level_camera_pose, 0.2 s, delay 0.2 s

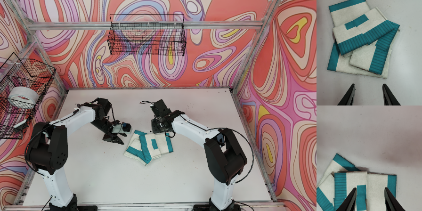R 1 782 501, -21 87 44, 97 12 23, 41. L -179 800 441, 58 81 -13, -19 -2 -98, 41. Camera 887, 0 77 63, 100 0 0
R500695375479587544597512523041 L455700360558581487481498402041

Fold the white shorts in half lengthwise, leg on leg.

R500695375479587544597512523040 L459703355551581470464489408040
